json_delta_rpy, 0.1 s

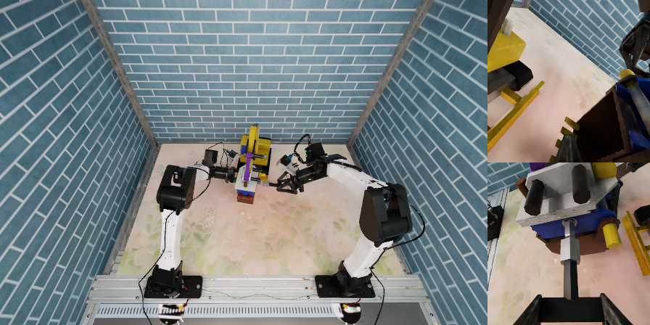R 340 -94 170, 1 82 -57, 95 -19 -25, 55. L 443 50 87, -2 -98 -20, -78 -11 61, 0. Camera -130 62 874, 64 -1 -77, 0 -100 1

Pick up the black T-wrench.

{"right": {"position": {"x": 0.6, "y": 1.7, "z": 0.1}, "grip": 0.48}}
